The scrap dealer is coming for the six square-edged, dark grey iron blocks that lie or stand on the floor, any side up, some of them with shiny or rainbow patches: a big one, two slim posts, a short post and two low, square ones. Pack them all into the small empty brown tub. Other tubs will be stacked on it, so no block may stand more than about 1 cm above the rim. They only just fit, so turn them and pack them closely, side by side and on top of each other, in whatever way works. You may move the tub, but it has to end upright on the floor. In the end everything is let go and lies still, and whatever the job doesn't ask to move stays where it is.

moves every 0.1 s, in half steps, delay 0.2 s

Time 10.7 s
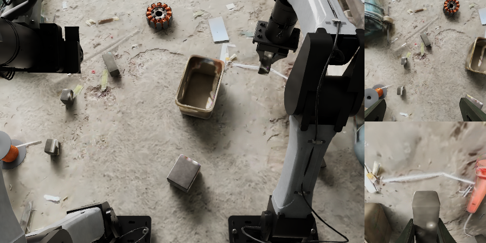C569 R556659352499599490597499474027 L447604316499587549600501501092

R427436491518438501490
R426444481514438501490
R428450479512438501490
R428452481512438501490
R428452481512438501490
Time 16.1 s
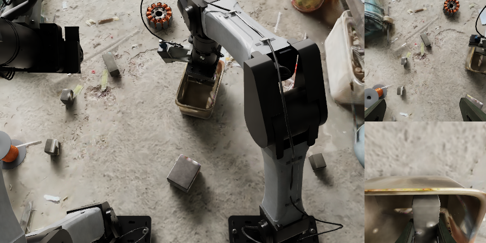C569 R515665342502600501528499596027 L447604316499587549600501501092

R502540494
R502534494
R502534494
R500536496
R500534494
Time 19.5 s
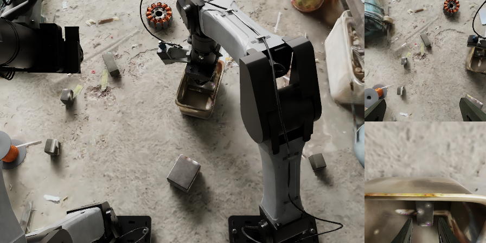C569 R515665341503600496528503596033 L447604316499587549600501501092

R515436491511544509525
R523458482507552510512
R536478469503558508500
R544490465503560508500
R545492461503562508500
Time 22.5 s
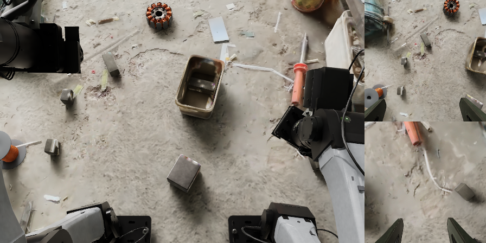C569 R566650297517594529580504440057 L447604316499587549600501501092

R551510450501562488500
R547510456501564486500
R541510459501564486500
R535510463501564484500
R534514465499564484500
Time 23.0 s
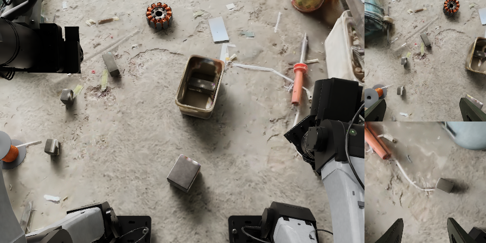C569 R573650292528593524559504419057 L447604316499587549600501501092

R528518472499554486500
R524522476499542486500
R518522479499532488500
R517520481497524488500
R515520485497518488500
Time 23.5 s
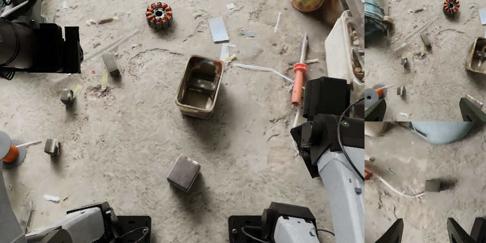C569 R576652289538591514529502404057 L447604316499587549600501501092

R513522485497512490500
R513520485497510490500
R513514485495508490500
R513510485495506490500
R513508485495504490500
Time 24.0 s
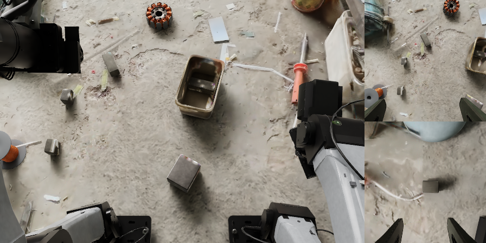C569 R577655288540591512523503403057 L447604316499587549600501501092

R513506485495504490500
R513506487495504490500
R511504489497504492500
R508502493500504494500
R504500496
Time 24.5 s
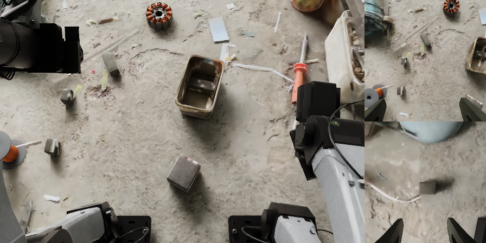C569 R578656287542590510522501402057 L447604316499587549600501501092

hold
hold
hold
hold
hold
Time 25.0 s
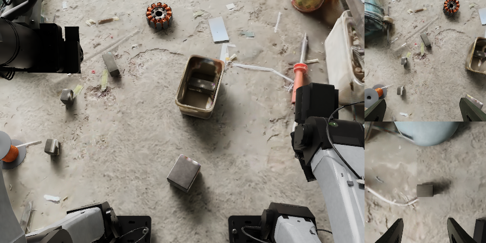C569 R579656287545589509520500402057 L447604316499587549600501501092

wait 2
R502508502
R506514502
R514526503
R520538503
R524550498494496500500
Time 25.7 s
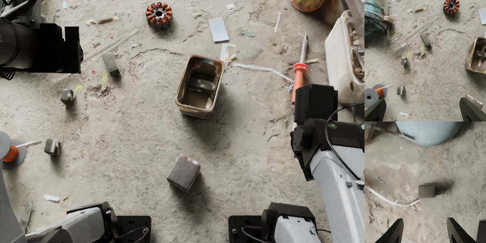C569 R579657288545589511520502402057 L447604316499587549600501501092

R522556496490494503500
R516546495490494503500
R512540495490494505500
R510534497492494505500
R508532497492494505500
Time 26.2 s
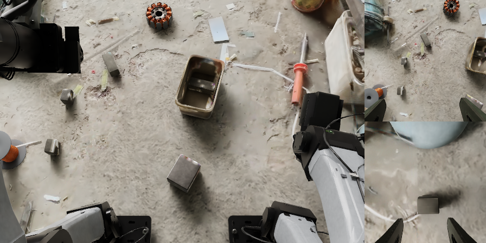C569 R584666289547588512519503402057 L447604316499587549600501501092

R504526496492494505500
R504522496494496506500
R504522498496496506500
R504522500496496506500
R502522498494496506500
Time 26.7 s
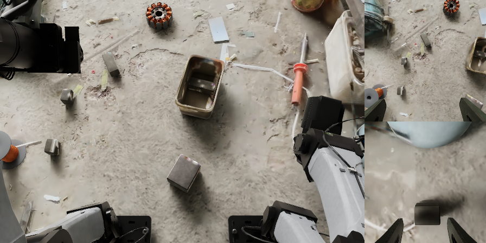C569 R586670289547588511519502402057 L447604316499587549600501501092

R502520498494496504500
R502520498494496504500
R502516496496496504500
R500510496496498504500
R498508498496498504500
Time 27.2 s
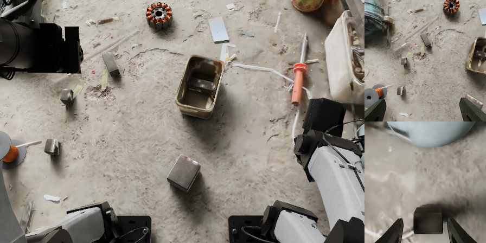C569 R587673289547588511520502402057 L447604316499587549600501501092

R498506500496498504500
R498506500496498504500
R498504500
hold
hold
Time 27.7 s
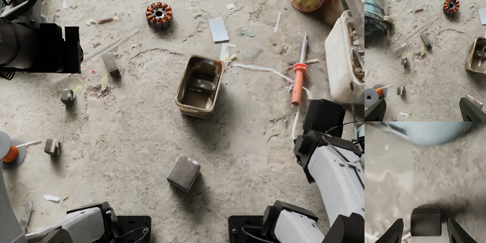C569 R587674289546588510520500402057 L447604316499587549600501501092

hold
hold
R502496504
R502496504
R502496504502500500460
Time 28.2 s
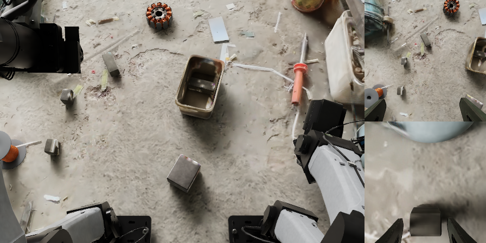C569 R587674288545589509521500402057 L447604316499587549600501501092

R502496504502500500460
R502496504502500500464
R502496504502500500465
R502496504502500500465
R502496504502500500465
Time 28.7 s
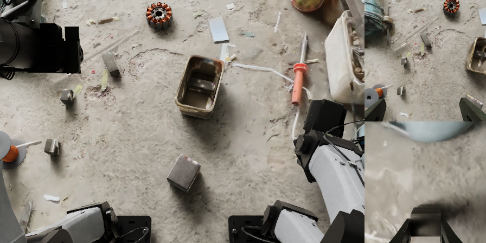C569 R587675288544589509521500402036 L447604316499587549600501501092

R503480516506500498490 L501510508496496500460
R506462526512500495490 L501518516492494501460
R506464528512500495490 L500538534488488499479
R506472524512500495490 L500556550484484499500
R505484512506502496490 L498566558482480499500
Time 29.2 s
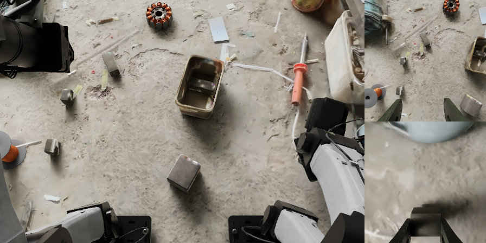C569 R587673289544589510521501402036 L448605317499588547600500501053

R503488508 L498576556480480499500
R503488508506502496490 L498578554480480499500
R505488510506502496490 L497558536486484499500
R498486504 L499556536486484499500
R494484496502502498490 L499558542486484499500
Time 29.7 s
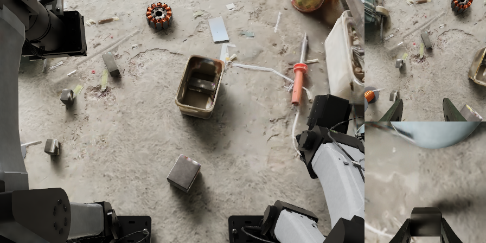C569 R587671290544589511521502402036 L449616328497592539600500509051

R489484491498502498490 L500570554484482499500
R496488494 L499552544488486501500
R488478501500498496490 L499544546492484501500
R480468503502496496490 L498538556494484500500
R475458508504494496490 L499548568492482499500
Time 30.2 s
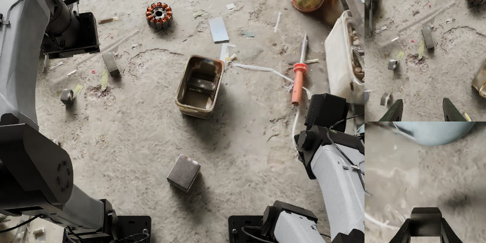C569 R585669290543590511522502402036 L449630336496597526598500518051

R487468509504498496490 L500542550494486500500
R479464512504496496490 L502542550494486500500
R467458512500494496490 L502540556494486500500
R459446517502492496490 L501554566490484499500
R475458518506498496490 L499546546490486499500
